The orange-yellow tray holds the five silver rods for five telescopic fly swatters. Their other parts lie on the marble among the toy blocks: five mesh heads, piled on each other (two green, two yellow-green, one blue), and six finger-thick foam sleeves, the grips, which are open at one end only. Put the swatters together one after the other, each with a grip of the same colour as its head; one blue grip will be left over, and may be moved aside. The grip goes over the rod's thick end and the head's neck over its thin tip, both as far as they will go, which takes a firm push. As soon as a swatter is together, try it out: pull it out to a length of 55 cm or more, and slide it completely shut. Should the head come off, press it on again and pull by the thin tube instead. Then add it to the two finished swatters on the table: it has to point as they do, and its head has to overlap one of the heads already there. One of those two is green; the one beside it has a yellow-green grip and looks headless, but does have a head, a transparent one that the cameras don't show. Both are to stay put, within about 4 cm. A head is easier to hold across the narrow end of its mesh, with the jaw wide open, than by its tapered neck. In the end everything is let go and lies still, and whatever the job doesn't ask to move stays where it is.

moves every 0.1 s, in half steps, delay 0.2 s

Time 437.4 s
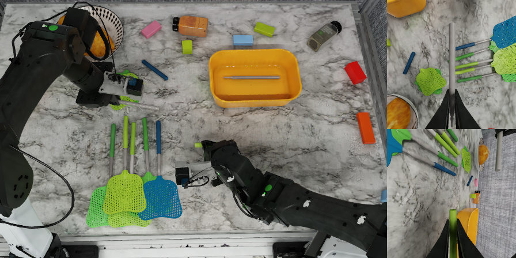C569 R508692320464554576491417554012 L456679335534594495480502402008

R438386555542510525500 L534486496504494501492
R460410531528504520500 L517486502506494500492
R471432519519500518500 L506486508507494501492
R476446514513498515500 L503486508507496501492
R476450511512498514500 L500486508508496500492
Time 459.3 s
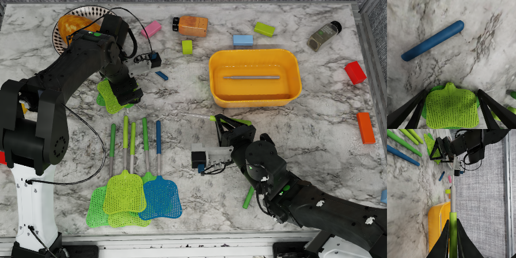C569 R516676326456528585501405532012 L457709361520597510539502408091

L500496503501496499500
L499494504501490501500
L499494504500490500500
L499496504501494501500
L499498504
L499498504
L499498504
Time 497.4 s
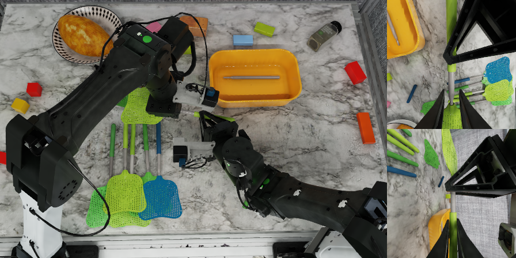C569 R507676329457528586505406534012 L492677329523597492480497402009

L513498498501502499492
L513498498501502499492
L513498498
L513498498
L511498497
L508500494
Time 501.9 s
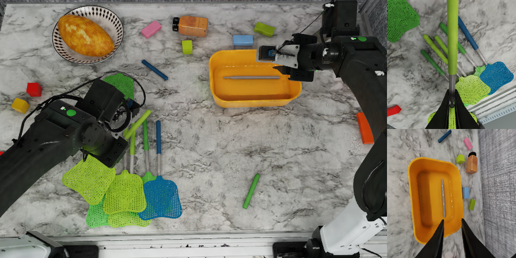C569 R555678370458581540503457590030 L449689305509599513589498455008

R501606482458492504500 L457548499508430500492
R500568470469496504500 L483542509510456498492
R499538472478498507500 L495530517513470498492
R499528472480498506500 L498514520513482498492
R499528472480500506500 L499506518510488498492
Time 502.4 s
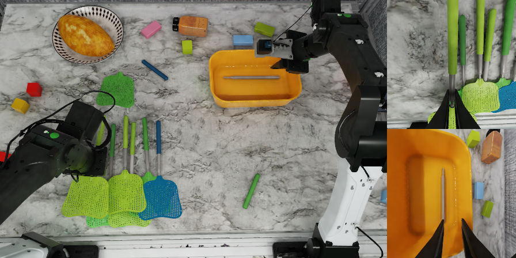C569 R556692374457587525498472596030 L440698302502599515600499495008

R499528472480500506500 L498500514508494500492
R499532469479500505500 L498498511506496500492
R500530473482500505500 L496498507
R502522480486500503500 L496500504
R501510487493500502500 L496500504
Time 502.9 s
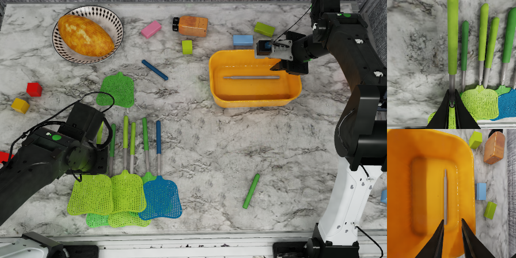C569 R555695372456588520498477597030 L441699303502598518600498499008

R500502494 L497500503
L497498503
hold
hold
hold
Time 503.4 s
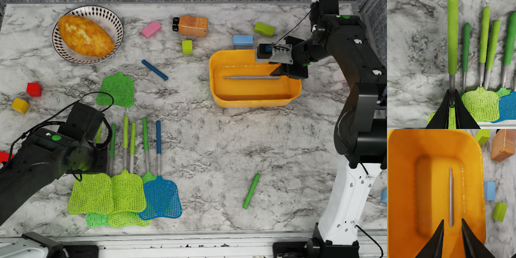C569 R556696370455588517499480598030 L440699304502598519600498500008

hold
R496508502500500500494 L503510500
R492520503500502500494 L506522500
R483542506 L506538500
R478566509 L507546501
R476572511 L507542504
R475572512499504499500 L509532505
R479558511 L509522508
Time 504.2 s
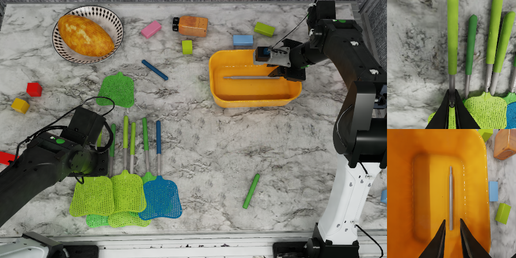C569 R554702371455588517499480598024 L440706303501598518600499501008

R486546512501506499500 L510518507
R492536512501506499500 L507512504
R495532509 L507508501
R496526504 L506506500
R496522502 L504506498
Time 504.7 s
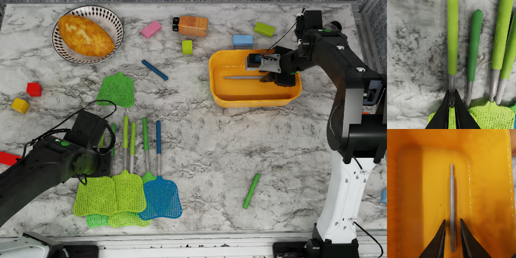C569 R552709372455587518500479598024 L440708304502598520600498501008

R496520499 L506506497
R497520497 L504506496
R497520497 L504506496
R496520496 L503504497
R497516497 L501502499
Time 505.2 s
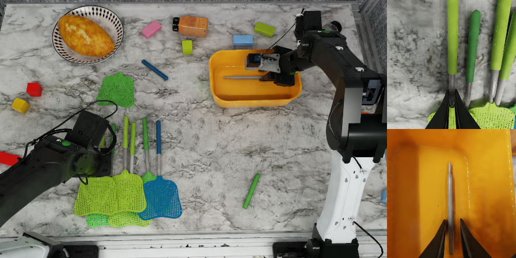C569 R551710373454587519500478598024 L441709304502598520600498501008

R498516496
R500516494
R503516494
R501516493
R503516491
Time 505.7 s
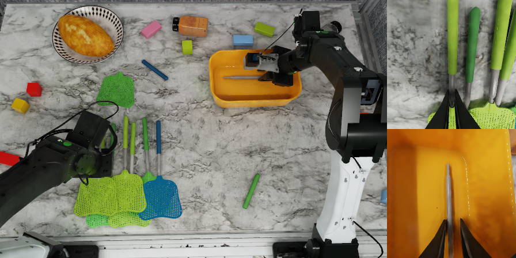C569 R551710373454587520501478598024 L441709304502598519600498500008

R503514494
R503514494
R501514493
R503514494
R503514494497500497476 L500500500500498500517
R501514493497500497476 L500500500500498500517
R504512496497500497492 L500500500500500500514
R504512493496500499492
R504512493496500499492
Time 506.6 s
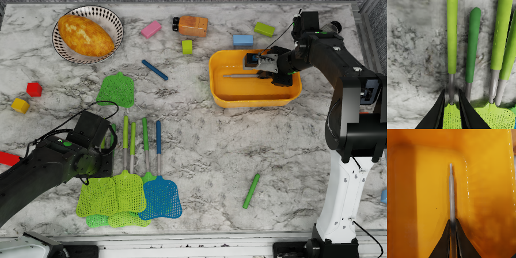C569 R551710373455587520501478598009 L441709304502598519600498501024

R504512493
R504512493
R504512493
R504494493499500499492 L500492500
R504476493501500499492 L500482500
R504430493510502498492 L500460500
R504382493515504498492 L500438503
R490346488527506498492 L503418508503504500500
R472308495541506500492 L503410508503510500500
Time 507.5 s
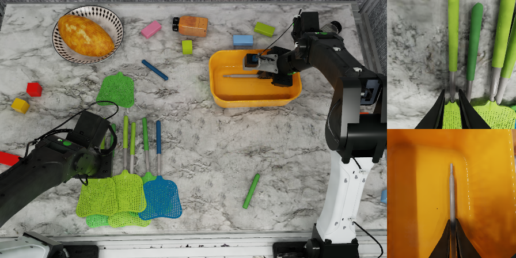C569 R551710371456588519501479598009 L441706303501598518600499501024

R432316486557506504492 L505418513501530501500
R397340481567506505492 L506426520500550503500
R371380468570508504492 L514434532503574503500
R360398474574512506492 L519438542504590501500
R356396484581514510492 L524446547504602501500
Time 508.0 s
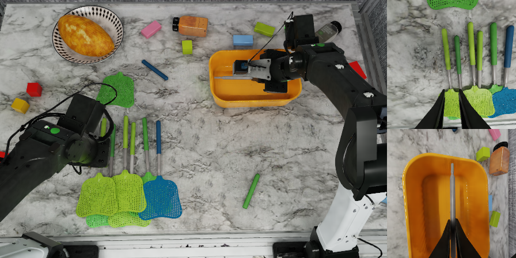C569 R537694358461586534500463593009 L443691309505597522598499483024

R357384493587518512492 L526448549503610500500
R357374498590520515492 L530446550504614496500
R354368498590522518492 L530442550505614494500
R355366494588522519492 L533442547505616491500
R357366490586522522492 L534442543504616490500
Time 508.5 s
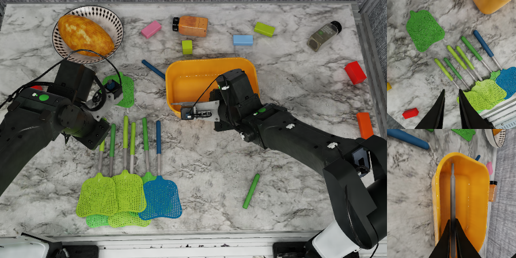C569 R508696342467573560494435576009 L446682321516597519571502430024

R361378488579522521492 L534444540502616489500
R365392484572522520492 L534444534501616487500
R377390500560520523492 L531454523498608487500
R382380513551514528492 L529464513497598486500
R409378527538510530492 L524490495492574488500
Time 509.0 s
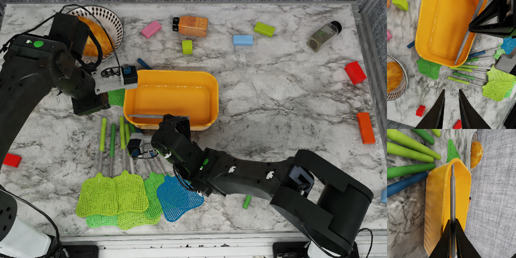C569 R481693332473547584491412546009 L451672336527596509513506401024

R430382531527506530492 L521512484492552488500
R456392527521504528492 L516530477491532489500
R467402521517500526492 L518536481494518489500
R475412518515500525492 L516536485495510490500
R478416518514500524492 L517526494498506490500
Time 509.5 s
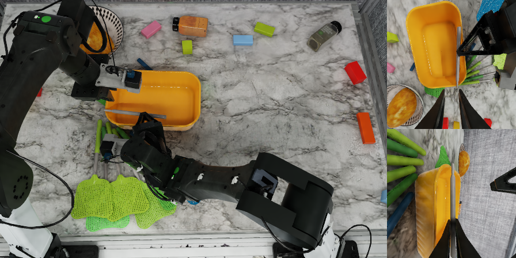C569 R471688333474537589495407537009 L453675337529596497481503402024

R478416518514500524492 L516510501500504489500
R478418518512500522492 L516500501500504489500
R481422515512500519492 L515496495498504490500
R486434512509502517492 L514498494497504492500
R496452507506502511492 L515498492495504490500
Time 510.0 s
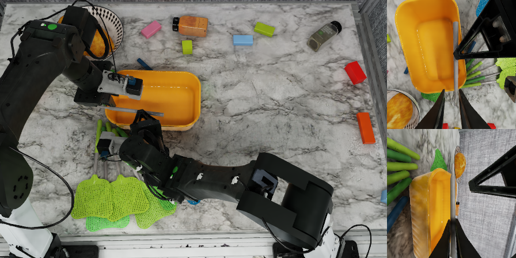C569 R469684334472533590499406534009 L453679337530596498480504402024

R502466504505502507492 L515498492495504490500
R501478501 L512498492497502492500
R500488500 L508498494497502494500
L505498494
L501500496
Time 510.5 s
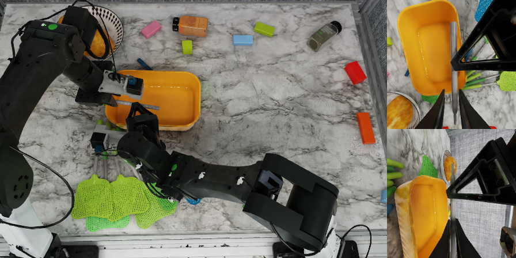C569 R468677335471528591504405531009 L455679336533594497479504402024

L498500496
L498500496
hold
R500504500
R500504500
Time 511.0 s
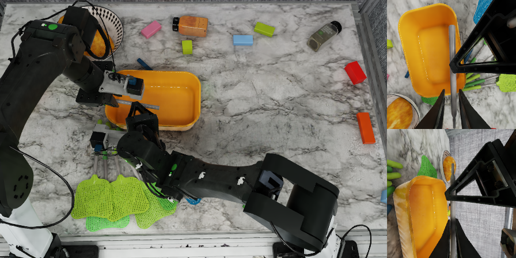C569 R468677335471528592504405531009 L455679336534594496479503402024

R500504500
R501504499
R501504499
R503504500
hold
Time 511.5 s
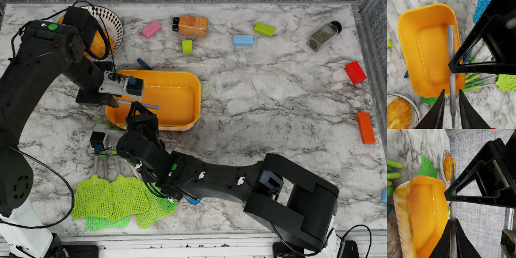C569 R468677335471529591504405531009 L455679336534594496479503402024

L499500501500500500476
L499500501500500500476
L499500501500500500491
L499500501501500501492
R499504499 L499500501501500501492
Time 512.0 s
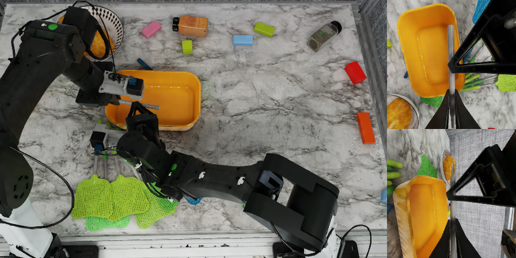C569 R468677335472528592504405531009 L455679336534594495479503402008

L499500501501500501492
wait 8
R500502500500498500526
R500504500500498500526
R500504500500498500520
L503498503
L503496503
R501504499 L503496503
R505500488 L503496500
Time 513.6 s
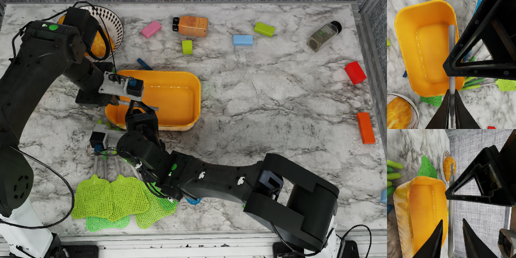C569 R467677335471528591504405531034 L454679336532595496479503402008

R508496480 L503496500
R517484458496502502500 L503496500
R523468440494504503500 L503496500
R532458437476508505500 L485492505500496497492
R542464446456514506500 L468488508500494497492
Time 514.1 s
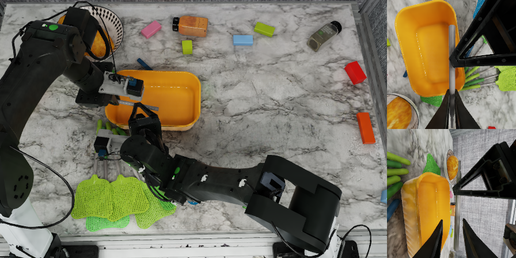C569 R470678330470531590502405533034 L454679336532595496479503402008

R548490471431520498500 L426476516499488499492
R542512484409522492500 L383464523499480499492
R538546492395520481500 L352456521499464499492
R543578488384516472500 L342458509493454499492
R542620479380508459500 L341462489489434498492
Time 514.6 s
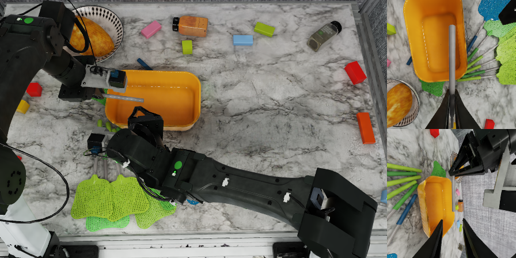C569 R471666327472557577511422561034 L439675340533594502491505401008

R544640464378502452500 L345456479490420496492
R544630459395500454500 L350458473488408495492
R545610457411498461500 L356450470493402496492
R544582456434498469500 L392452476494420497492
R537560460452498475500 L423458483497436497492
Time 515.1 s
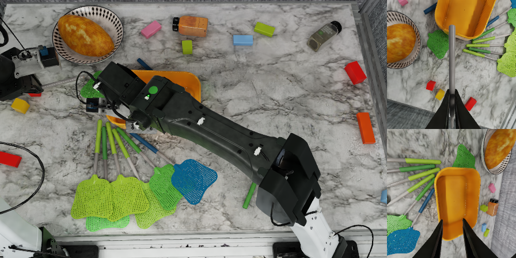C569 R472682332487593533505467594034 L405670338531594513540499408008

R531540463468496481500 L460470490497462500492
R526526469478496485500 L483478492497478500492
R522520477484498488500 L491480495499486501492
R518518484488498489500 L493480496500490503492
R515518487490500490500 L494482495500492503492
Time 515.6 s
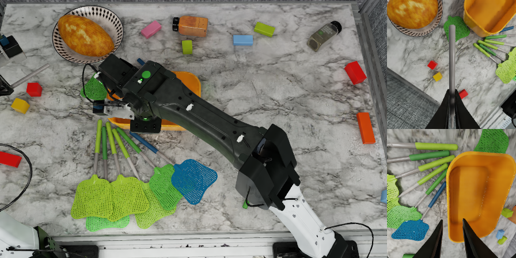C569 R475688329492598518502482598034 L396667337529594518561497421008

R514518488490500490500 L491482495500494503492
R514518491491500492500 L493484496
R512516492493500493500 L496488496
R510510495497500494500 L496492496
R504504498 L497498497
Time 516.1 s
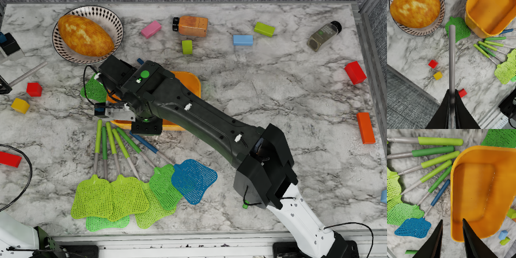C569 R476689327495599514501486599034 L396665337528594519563497423008

hold
hold
hold
hold
hold
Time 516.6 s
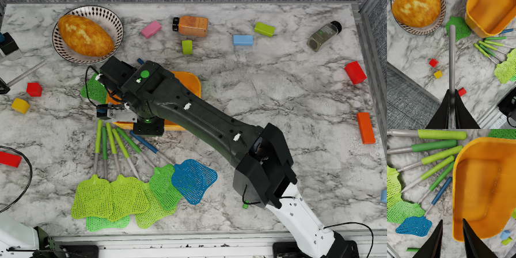C569 R477690327497599513501487599034 L396664336527594519564497423008

R497512503
R496524504
R495550509
R496572510
R495572512
R492562514
R492534514
R493514513
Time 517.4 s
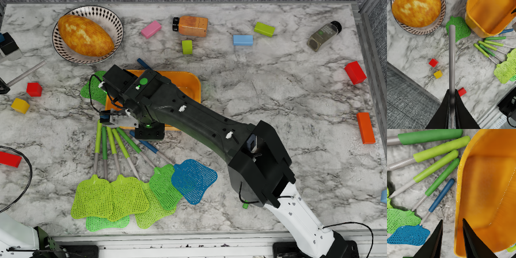C569 R476701327498599512501488599034 L396664336527594519564497423008

R497506509
R500506506
R502506504
R504506504
R506506503
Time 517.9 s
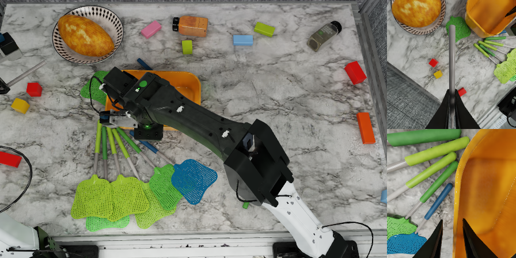C569 R475702329496599514501486599034 L396664336527594519564497423008

R504504501
hold
hold
hold
hold
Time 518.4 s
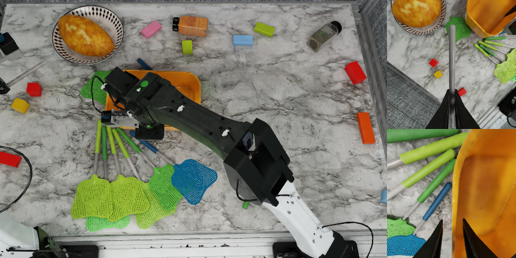C569 R476703329496599513501487599034 L395664336527594519564498423008

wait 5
R501498499500500500466
R500498497500500500466
R499498499500500500487
R503498494
R503498494
R501498493
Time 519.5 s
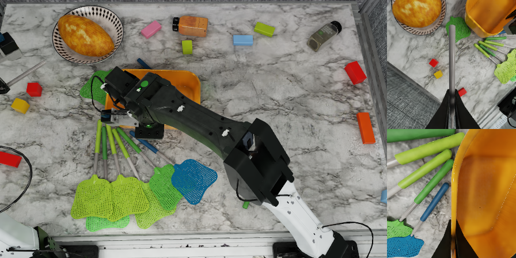C569 R476703330497599515501485599005 L395664336527594519564498423008

R501498493
R503498494
R503498494
R501498493
R503494494
R504488496
R507476498
R507464501
R512450511
R512438522
R510442534509500503496
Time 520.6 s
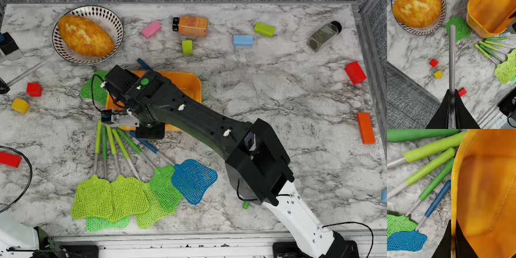C569 R477700328498599510501490600005 L395664336527594519564498423008

R507450537510500504496
R504470531511500502496
R500484527511500502496
R494490524511500502496
R491490527513500504496
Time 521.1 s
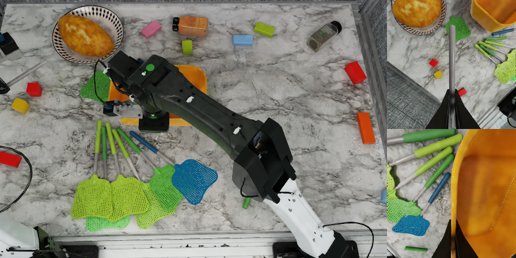C569 R480693329498600508501492600005 L395664336527594519564498423008

R490490529513500504496
R488488530514500505496
R487490529514500505496
R491494524513500504496
R494496519509500503496
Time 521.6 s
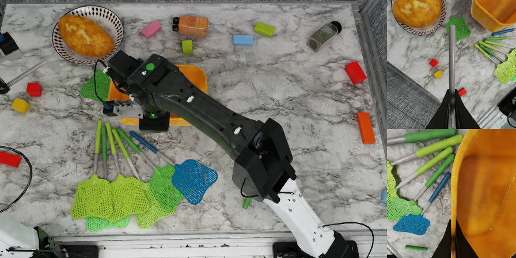C569 R479692330497600509501491600005 L395664336527594519564497423008

R498496511
R500498506
hold
hold
hold
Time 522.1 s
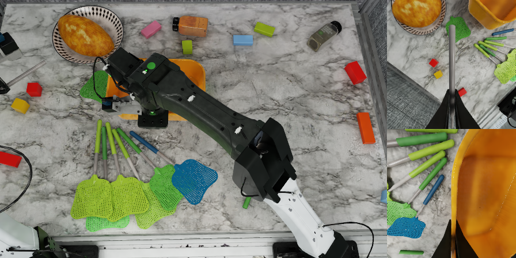C569 R479691332496599513501487599004 L395664336527594519564497423008

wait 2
R520500502
R538502506
R584498515
R617476527
R635456540507496510496
R635448549512494514496
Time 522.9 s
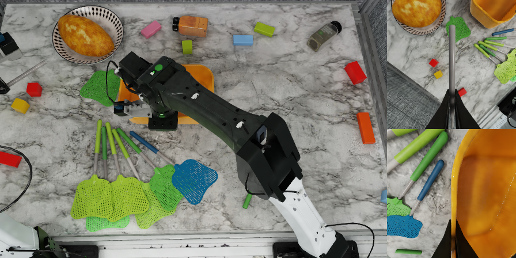C569 R491698333502600508501492600004 L395664336527594519564497423008

R633460547512490514496
R633474539507488510496
R633484533506486508496
R631484532506486508496
R614492527506486508496
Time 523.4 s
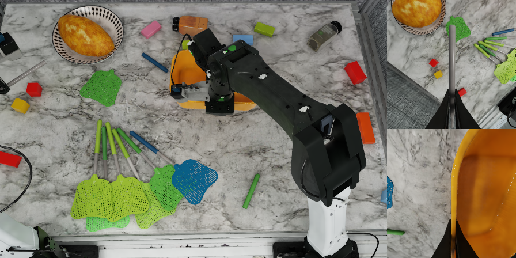C569 R524694343500599511504489599004 L395664336527594519564497423008

R596498523506486508496
R556514513505486510496
R527528506503486508496
R500528500503488508496
R489526500503490508496
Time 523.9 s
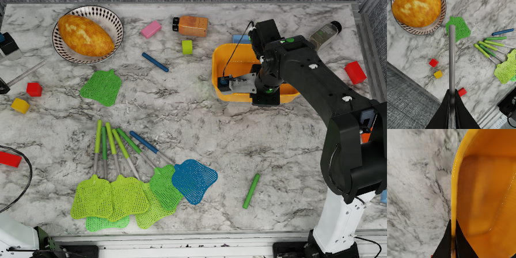C569 R547698348500599512502488599004 L395664336527594519564497423008

R487520499503494508496
R487518496502496507496
R488514495499498507496
R490508493497498506496
R488506492497498506496
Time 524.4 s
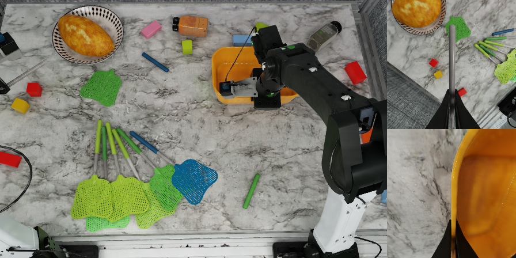C569 R546702349498599514499486599004 L395664336527594519564497423008

R490506490497498506496
R490506490497498506496
R491506489496498504496
R491506489496498504496
R494504492
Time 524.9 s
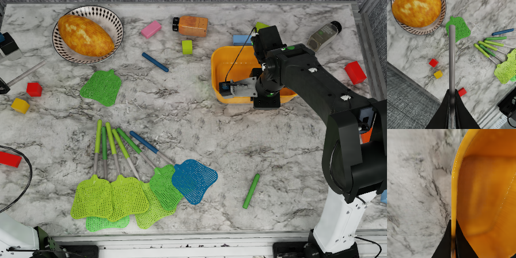C569 R546702349497599514498485599004 L395664336527594519564497423008

R495502493
R500502494
R500502494
R500502494
R498502493
R500502494
R500502494
R500502494
R498502493
R500500494
R500502494
R500500494497500500522
R500500494497500500522
